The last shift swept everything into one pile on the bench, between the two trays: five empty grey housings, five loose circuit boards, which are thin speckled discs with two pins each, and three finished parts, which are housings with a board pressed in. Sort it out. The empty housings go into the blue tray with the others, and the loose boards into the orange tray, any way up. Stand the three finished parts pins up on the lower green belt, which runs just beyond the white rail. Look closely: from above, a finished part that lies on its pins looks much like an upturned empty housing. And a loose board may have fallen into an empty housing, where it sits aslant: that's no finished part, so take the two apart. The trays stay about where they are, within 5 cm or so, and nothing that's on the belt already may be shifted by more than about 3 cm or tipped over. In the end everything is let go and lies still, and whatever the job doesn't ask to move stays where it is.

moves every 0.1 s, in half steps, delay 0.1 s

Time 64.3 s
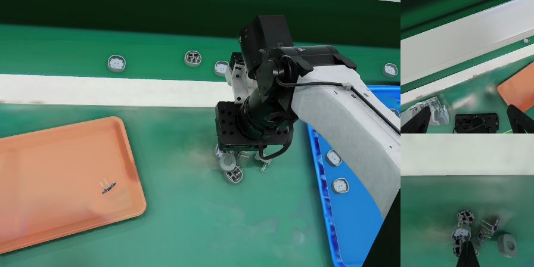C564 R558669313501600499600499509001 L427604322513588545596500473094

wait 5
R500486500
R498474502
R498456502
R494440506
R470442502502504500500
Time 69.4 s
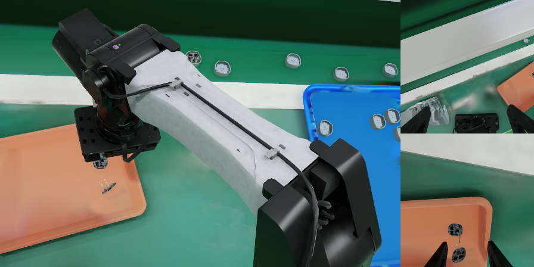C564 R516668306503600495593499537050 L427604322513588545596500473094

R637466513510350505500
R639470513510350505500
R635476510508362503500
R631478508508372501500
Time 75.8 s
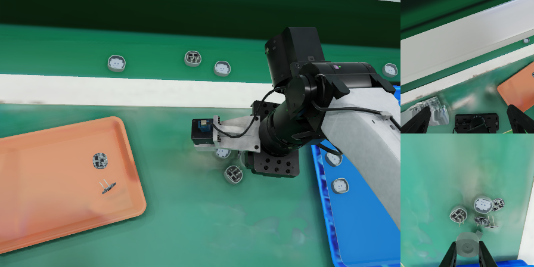C564 R569662303501600501510499600027 L427604322513588545596500473094

R644492437498524500500
R641494443500524500490
R637494445502522500490
R621496454504520498504
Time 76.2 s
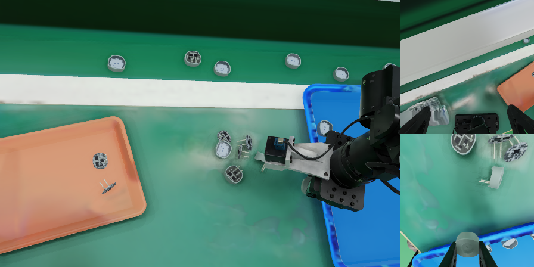C564 R594662293500600499530501595027 L427604322513588545596500473094

R608498467506520498500
R581508487508518496490
R560522498510516495490
R530542504506510496504
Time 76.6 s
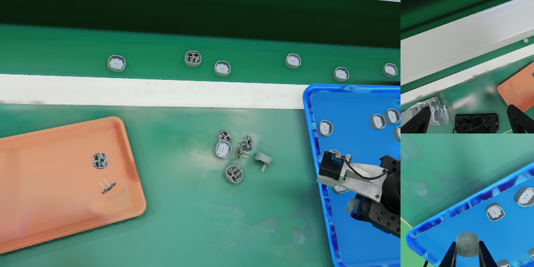C564 R610664288501600501543498590027 L427604322513588545596500473094

R512554503502508498500
R500546498498504500490
R498532494496504502490
R500514498498502500504
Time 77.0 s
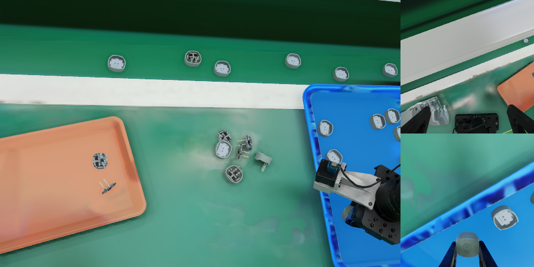C564 R610671286500600499545500589027 L427604322513588545596500473094

R500504500
R500502502500502500490
hold
R500500500500502500504
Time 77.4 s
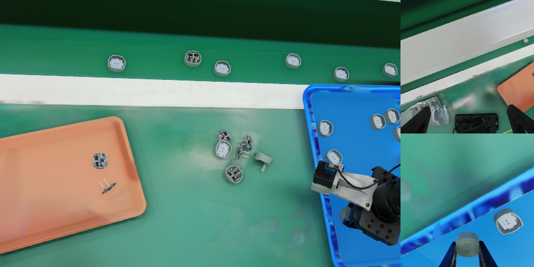C564 R610672286500600500545500589027 L427604322513588545596500473094

R500500500498502500523
R500500500498502500523
R500500500498502500515
hold
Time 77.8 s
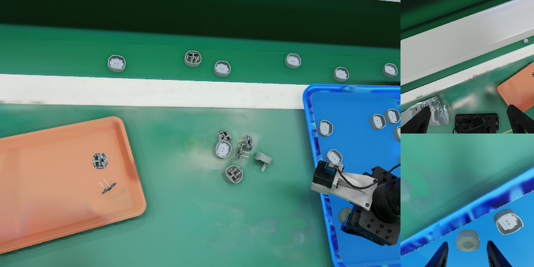C564 R610672286500600499545501589049 L427604322513588545596500473094

hold
hold
hold
hold
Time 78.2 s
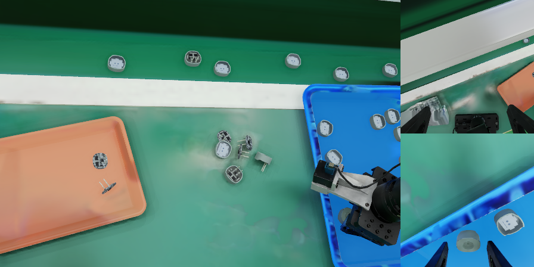C564 R610672286500600499546501589049 L427604322513588545596500473094

R502486502
R504474504
R504454504506504504500
R502438502513506509500
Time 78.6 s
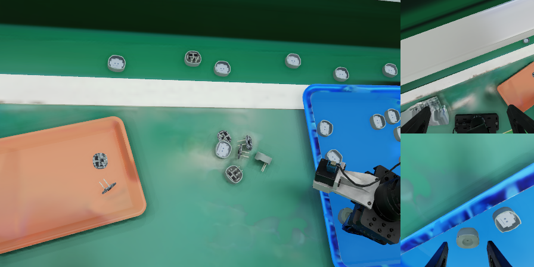C564 R610670287500600499546501589049 L427604322513588545596500473094

R479438509525510522500
R455440521538514532500
R415454543553518547500
R388468563566522558500
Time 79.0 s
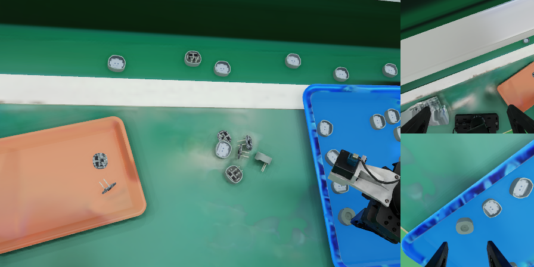C564 R607662289489599513553494585049 L427604322513588545596500473094

R375484560564524560500
R379488560560524558500
R392486561555520553500
R401482558553516549500
